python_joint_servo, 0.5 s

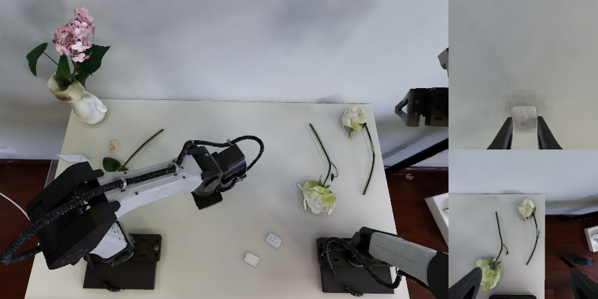R joints -13 76 97 -84 -6 -12, 272 -356 311, 46 0 -89, 0 -100 1, 94. L joints -56 95 54 -51 -1 11, 147 99 31, -2 4 -100, -92 -40 0, 27. Camera -1 48 786, 35 0 -94, 2 -100 1
right.servo_j([-0.225, 1.333, 1.695, -1.463, -0.098, -0.204])
right.gripper.move(0.094)
left.servo_j([-0.974, 1.663, 0.943, -0.898, -0.010, 0.193])
left.gripper.move(0.027)

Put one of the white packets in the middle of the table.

left.servo_j([-0.963, 1.691, 0.948, -0.842, -0.032, 0.226])
left.gripper.move(0.012)
